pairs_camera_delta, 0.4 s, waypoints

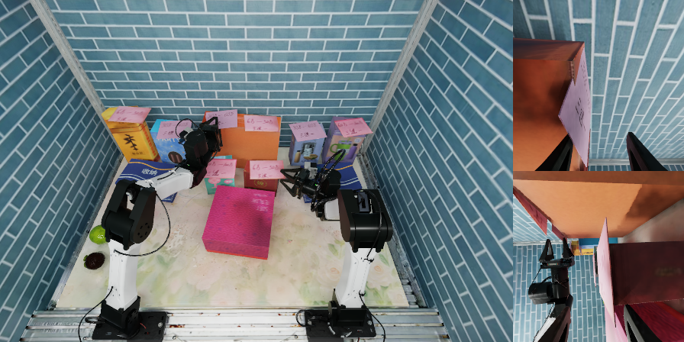R 101 20 929, -84 -37 40, 5 67 74, 50. L -151 -173 933, 20 -77 61, -8 -63 -77, 53. Camera 874, 1 -64 -77

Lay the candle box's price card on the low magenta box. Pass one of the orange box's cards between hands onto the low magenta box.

R: position x=+4 y=-5 z=+3 rotation rx=+0.0 ry=+0.6 rz=+1.4 grip=-1 | L: position x=-2 y=+5 z=+9 rotation rx=-1.7 ry=-0.3 rz=+0.7 grip=-1
